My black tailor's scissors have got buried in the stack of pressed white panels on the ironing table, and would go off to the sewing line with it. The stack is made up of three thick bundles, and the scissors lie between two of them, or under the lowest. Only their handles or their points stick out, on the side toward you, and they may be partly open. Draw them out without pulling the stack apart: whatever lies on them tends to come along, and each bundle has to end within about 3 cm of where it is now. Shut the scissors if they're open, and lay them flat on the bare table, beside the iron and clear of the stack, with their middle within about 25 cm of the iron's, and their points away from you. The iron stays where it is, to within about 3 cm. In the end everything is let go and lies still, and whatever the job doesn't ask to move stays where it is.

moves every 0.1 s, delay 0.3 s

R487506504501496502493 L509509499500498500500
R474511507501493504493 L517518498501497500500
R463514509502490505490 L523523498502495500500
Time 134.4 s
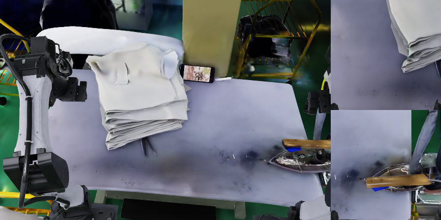C550 R614660384505590544599500490092 L421660403503589546600499495092

R458511509504490506493 L522521496502492501500
R457510509505490507489 L521521496502490501493
R457510508504491508492 L520522497502489501493
R456511508504491509489 L519522497503489501494
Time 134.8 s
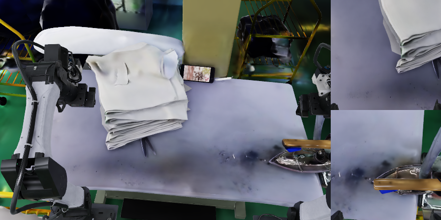C550 R606666387498591542600502499079 L429668402504589545600498494092

R456511508504490509493 L518522498503489501500
R456510507503490509490 L518521498503489501500
R456509506503490509493 L518521498503488501500
R456510507503490509489 L518521499504488501495
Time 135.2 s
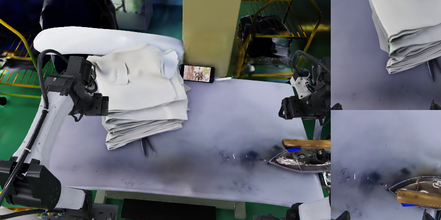C550 R594671391490589544599507510067 L437676401502589545600499498084

R456512507502490509492 L518521499504488501495
R456514507501490508489 L518521500504488501495
R456516508501489508493 L519522500504489501500
R457517508500489508490 L519524501504489501500
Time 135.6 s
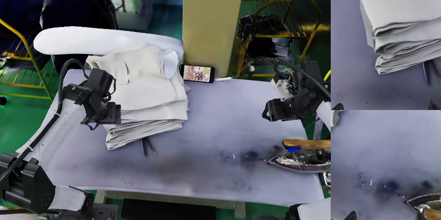C550 R581676394479587545597512522053 L445685399498589545600500504080

R457517507500489508492 L519525500503489501500
R456517507499489508489 L519525501503489501495
R456517506499489508493 L519525501503489501495
R456517506499489508490 L520525501504489501495
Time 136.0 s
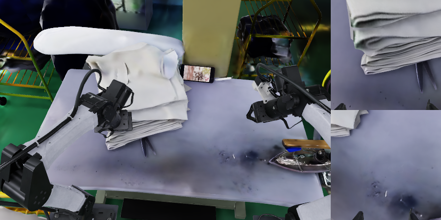C550 R568681398468584545593517534040 L453694398495588547600500510077

R456517506499489508492 L520525501504489501500
R456517506499489508491 L520524501504489501500
R457518505499489508495 L520524501504489501500
R457518505499489508495 L521524501504490501495
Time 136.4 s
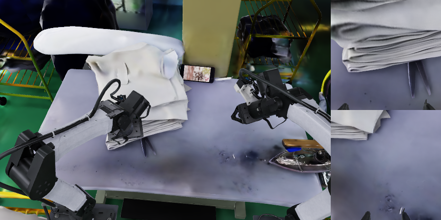C550 R555687401458581542587522545026 L462703397492588547599501516070

R457518504499489507500 L521525501504490501495
R457518504499489507495 L521525501505490501495
R457517505499489507500 L522524501505490501500
R456516506499489507500 L514514503505492500500
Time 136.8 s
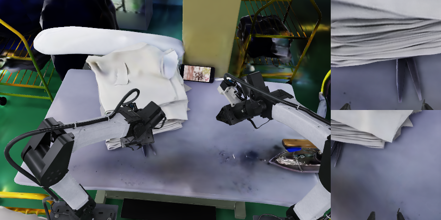C550 R543693405449577538580526554018 L470712397488588546597502522066

R455513507500488508500 L508503506505494499500
R453507510502488508495 L505493509506496498500
R453502513504488509495 L505493508506498499500
R452501513504488509500 L505493508505498499500
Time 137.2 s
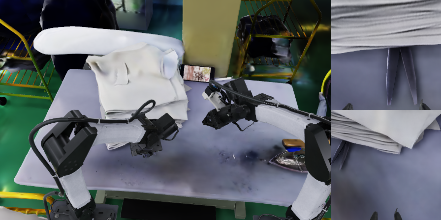C550 R529704407442576529572531562014 L475721395483588545596504529063

R453503512504488509500 L505493507505499499500
R455504510503488508500 L504494506504499499500
R460502509503489508500 L504495505
R465498508504490507500 L503496504
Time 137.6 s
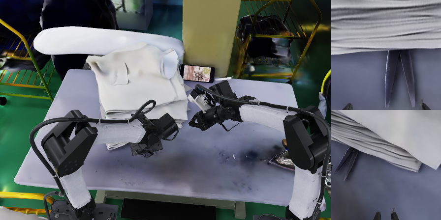C550 R519709411436572525565534568008 L475721395482587546595503531063

R474493506504492506500 L502498502
R476491505504493506492
R477491506504493506492
R477493506503493505500
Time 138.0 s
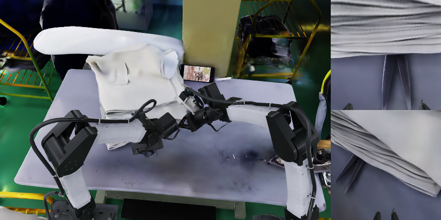C550 R509714413431569520557536574008 L476719397483585549595501531063

R478494504503494505500
R480493504503494505500
R481492503503494505500
R481492504503494505500
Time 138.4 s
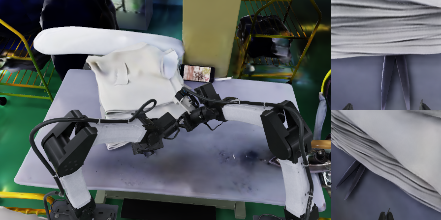C550 R505715415429568518554537576000 L476719397483585549595501531063

R480492504503494505500
R483491503503495504500
R485490502503496504500
R488489502503496504500
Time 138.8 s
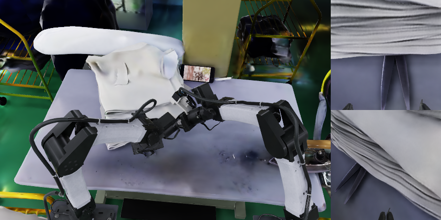C550 R502717415427567516552538577000 L476719397483585549595501531063

R488489503503497504500
R488489503503497504500
R489489503503497504500
R491492501502497503500
R495495500501498502500
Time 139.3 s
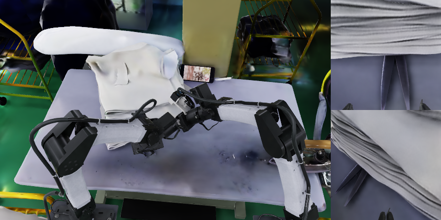C550 R501717416427566516551538578000 L476719397483585549595501531063

R497499500
hold
hold
hold
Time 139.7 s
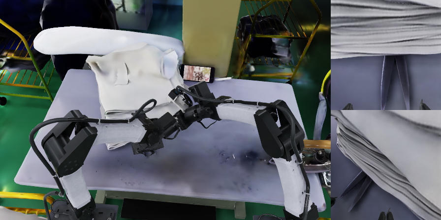C550 R499714416424564515548538580000 L476719397483585549595501531063

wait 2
R494502502 L502507504
R488504504499501500500 L503514509
R483507504 L501521511
R483510505497502500500 L499522512
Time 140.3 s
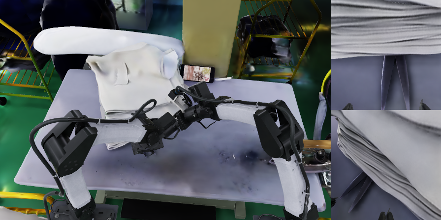C550 R499714416424563515547538580000 L476719397483585549595501531063

R485510506496503499500 L495521510498500503500
R487510507496504499500 L493521508497500503500
R491511506496504499500 L493518505497500502500
R494513505497504499500 L492517503498500502500
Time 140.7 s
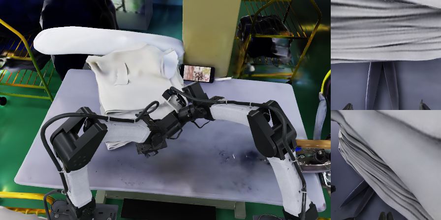C550 R491716418423562513545538581000 L479726401484585551595499531063

R498511504497504498500 L492513500498500502500
R499510504498504498500 L489514498497500503500
R499508504499503499500 L487515497497500503500
R499508505499503499500 L487516497497500503500
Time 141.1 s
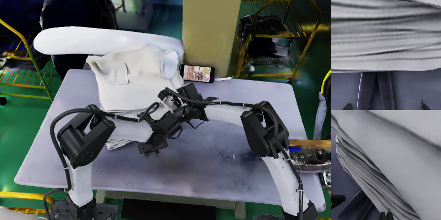C550 R488719418423563512545540580000 L481729404485585551595498531063

R499509505499503499500 L487516497496500504500
R499509505499503499500 L488516497496500504500
R498510506499503499500 L488517498497499503500
R500509506499504499500 L488517498497499503500
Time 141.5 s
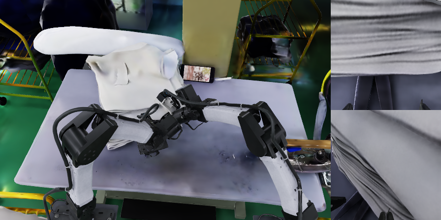C550 R487721419423563512546540579000 L480731404485585551595498531063

R501508506499504498500 L487517496496499503500
R503507506499504498500 L486517495495499504500
R503507506499504498500 L486517495495499504500
R504507506499504498500 L486517495495499504500
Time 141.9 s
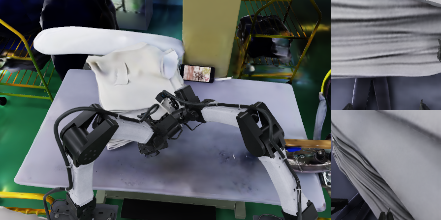C550 R486722418422562511544541580000 L481731405486584553595497531063

R504507506499504498500 L486517495495499504500
R504507505500504498500 L486517495495499504500
R503507505500503498500 L486517495495499504500
R504507504500503498500 L486517495495499504500
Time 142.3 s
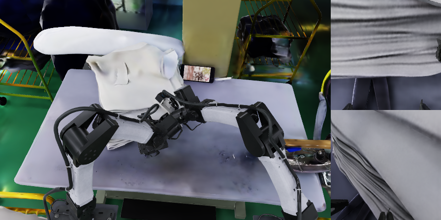C550 R486722419422562511545542579000 L481731405486584553595497530063

R504506504500503498500 L486517495495499504500
R504506503500503497500 L486517495495499504500
R503506503500502498500 L486517495495499504500
R503506502 L486517495495499504500
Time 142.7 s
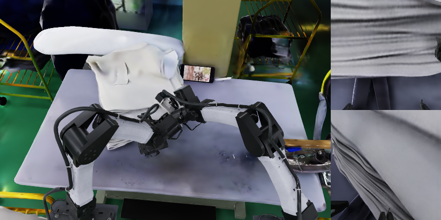C550 R486722419422562512545542579000 L481731405486584553595497530063

R503505502 L486517495495499504500
R503506501 L486517495495499504500
R502505501 L486517495495499504500
R502505500 L486517495495499504500
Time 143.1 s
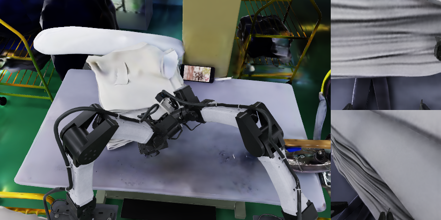C550 R486722419423562512546542578000 L481731405486584553595497530063

R502505501 L486517495495499503500
R502505500 L486517495495499504500
R502505500 L486517495495499504500
R502505500 L486517495495499503500
R502505500 L486517495495499503500
R502505500 L486517495495499503500
R502505500 L486517494495499503500
R502505500 L486517494495499503500
R500500500500500500500 L500500500500500500500
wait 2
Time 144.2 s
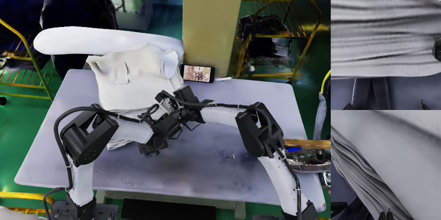C550 R485722419423562513546541578000 L481731405486584553595498530063

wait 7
R500500501 L491505496498499502500
L485509493496499504500
R500500501 L483510491496498505500
R501501502 L480515491495498506500
R501502503 L478518490494498506500
R501501503 L478519490494498507500
R501502503 L479521491494498506500
R501503504 L480524491493498505500
R501502504 L480524491493498505500
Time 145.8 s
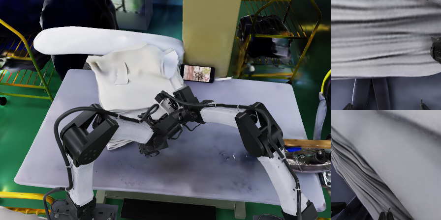C550 R485723419423563513546541578000 L481731405486584553595498530062

R502503504 L482522492493498505500
R502503505 L484520493494498504500
R502503505 L486518494495498503500
R502503505 L487516495495498503500
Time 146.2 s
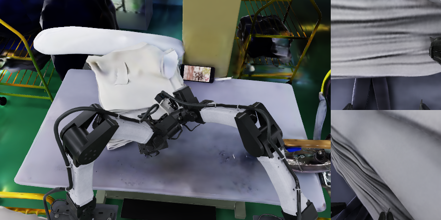C550 R485723419423563512546542578000 L481731405486584553595498530062

R502503505 L486517495495498503500
R502503505 L487517495495498503500
R503503505 L486517495495498503500
R503503505 L486517495495498503500
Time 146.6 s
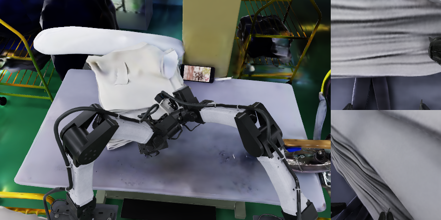C550 R485723419423562512546542578000 L481731405486584553595498530062

R503503505 L487517494495498503500
R503503505 L486517495495498503500
R503503505 L486517495495498503500
R503503505 L486517495495498503500
R503503505 L487516495495498503500
R503503505 L487517494495498503500
R503503505 L487517495495498503500
R503503505 L486516495495498503500
R503503505 L486517495495498503500
R500500500 L500500500500500500500
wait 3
L501494501501500498500
L503487503503500497500
L498488501500499498500
L494488499497498500500
L495487499497498500500
L496488501
L499489503502499497500
L497490502501499498500
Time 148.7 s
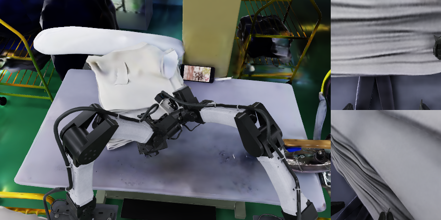C550 R485723419423562512546542578000 L478732404482585549595502530062

L495491501
L495493500
L495496499500499499500
L495495499
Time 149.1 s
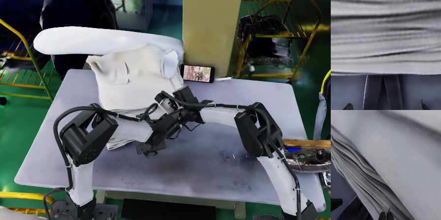C550 R485723419423562512546542578000 L478732404482586548595502531062

L496494499
L496494499
L496494499
L496494499
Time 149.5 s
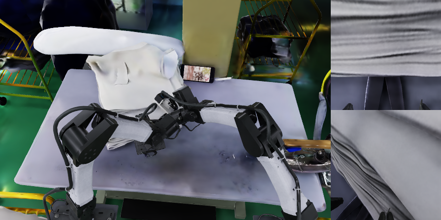C550 R485723419423562512546542578000 L477732404482586548595502531062

L496494499
L497494499
L498495499
L498498499
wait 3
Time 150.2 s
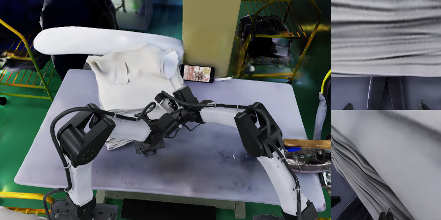C550 R485723419423562512546542578000 L477731404483586548595501532062

hold
L499504499499500502500
R500501501 L498508498498500503500
L498510498498500503500
R500502501 L499513499
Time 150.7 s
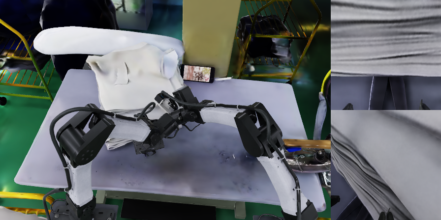C550 R485723419423562512546542578000 L476731404483586548595501532062

R500502502 L500516500
R500502502 L500518500499500502500
R500502502 L500516500
R500502503 L500511500500500501500
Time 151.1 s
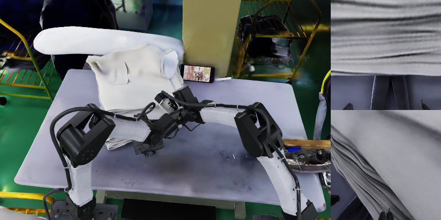C550 R485723419423562512546542578000 L476732403482586547595503532062

R500503503 L501507501
R500503503 L501506501
R500503503 L501506501
R500503503 L501506501
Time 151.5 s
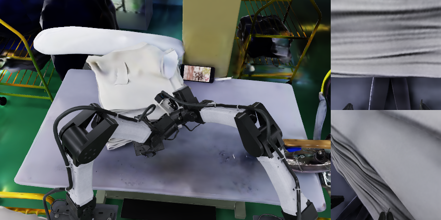C550 R485723419423562512546542578000 L476733403482586548595502532062

R500503503 L501506501
R500503503 L501506501
R500503503 L501505501
R500503503 L501505501
R500503503 L501505501
R500503503 L501505501
R500503503 L501505501
R500503503 L501505501
R500503503 L501505501
R500503503 L501505501
R500503503 L501504501500500501494
R500503503 L501502501500500501494
R500503503 L501502501500500501460
R500503503 L500502500500500501460
R500503503 L499502500500500502462
R501503500 L497502501500500502478
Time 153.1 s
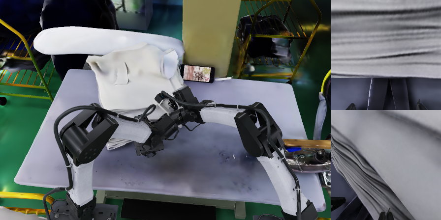C550 R485723419423562512546542578000 L477734404483586548595501532048

R501503500 L497502501500500502481
R501502500 L496502501500500502481
R501502499 L497502501500500502481
R501502500 L498496501501500501490
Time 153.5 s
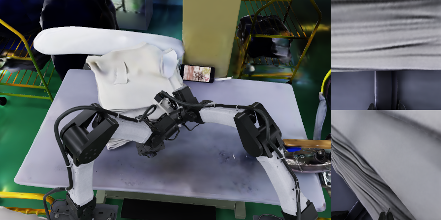C550 R484723420422562513546541579000 L477734403483586548595501531020

R501502500 L500490500502500500490
R501502499 L502488497
R501502500 L505486495503500498490
R501502499 L506486490503500498490
R501502499 L507487486503499498490
R501502500 L508488481503499498490
R501502500 L508490478
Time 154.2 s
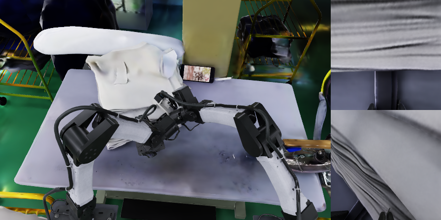C550 R484723420423562513546541579000 L477734403483586548595501531020

R501502499 L508492475
R501503500 L507493476498500497490
R502503500 L507496474497501497490
R502504501 L507498473496501497490
